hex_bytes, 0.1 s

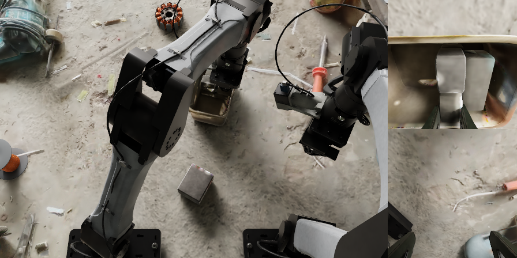R 245 575 216, 0 100 -1, 50 1 87, 89. L 72 653 375, 1 100 0, 29 0 96, 24. Camera 724, -1 93 36, 100 1 0

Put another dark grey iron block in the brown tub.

8008008008008008000708017FB800800800800FFF
